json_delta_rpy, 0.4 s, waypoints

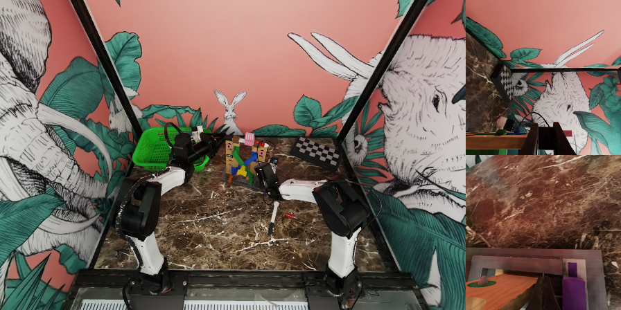R 424 -90 49, 69 4 -72, -22 -94 -27, 0. L 478 91 276, 63 -78 1, -1 0 100, 16. Camera -122 54 879, 64 0 -77, 1 -100 1

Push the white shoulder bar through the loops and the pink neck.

{"right": {"position": {"x": 3.9, "y": 13.4, "z": 0.9}, "rotation": {"roll": 0.5, "pitch": 0.0, "yaw": 0.5}}, "left": {"rotation": {"roll": 0.0, "pitch": 0.0, "yaw": 0.1}, "grip": 0.15}}
